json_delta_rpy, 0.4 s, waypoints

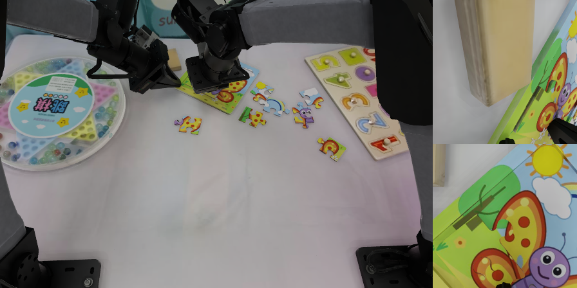R 392 22 20, 37 10 -92, 27 -96 1, 0. L 403 97 17, 15 -66 -74, 14 -73 67, 0. Camera -61 44 533, 50 -5 -86, -5 -100 3

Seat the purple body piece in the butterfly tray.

{"right": {"position": {"x": -5.2, "y": 5.8, "z": -2.8}, "rotation": {"roll": -0.6, "pitch": 1.4, "yaw": 0.6}}, "left": {"position": {"x": -1.7, "y": 2.1, "z": -4.8}, "rotation": {"roll": 1.2, "pitch": 1.2, "yaw": 0.3}}}
